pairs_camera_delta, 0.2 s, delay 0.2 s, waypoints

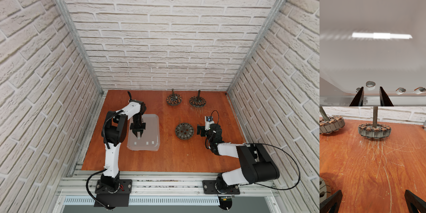R 321 133 941, 1 -40 92, 100 -6 -4, 92. L -145 204 923, 0 88 47, 100 -2 3, 23. Camera 886, 2 -63 -78

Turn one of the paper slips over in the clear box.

R: position x=+0 y=+0 z=+0 | L: position x=-1 y=+5 z=+6 rotation rx=+0.6 ry=-0.2 rz=+0.8 grip=-5
